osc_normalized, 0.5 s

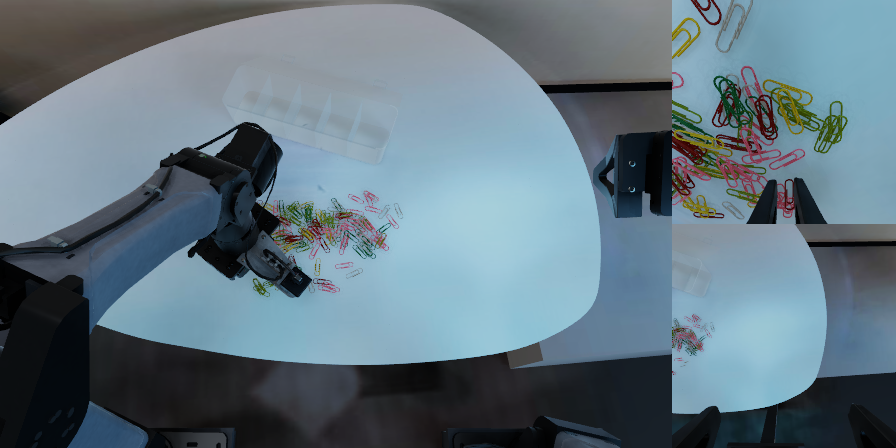R 270 -293 301, 47 -1 -88, 2 -100 2, 92. L 278 136 20, 2 -1 -100, -80 60 -2, 14. Camera 60 6 695, 37 0 -93, 0 -100 0

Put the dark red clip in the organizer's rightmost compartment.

[0.000, 0.000, 0.000, 0.000, 0.000, 0.000, -1.00, -0.031, 0.013, -0.088, 0.026, 0.071, -0.003, 0.67]
